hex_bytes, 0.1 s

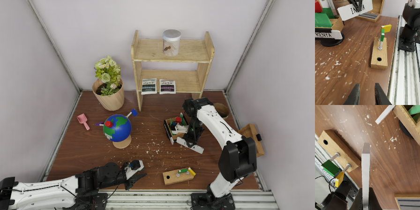R 163 736 351, -7 97 -25, 49 25 83, 6. L -68 763 226, 85 43 31, 34 1 -94, 25. Camera 883, 0 77 64, 100 0 0

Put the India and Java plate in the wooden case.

78886A8077EC8288A9FFF800800800800800800BA2
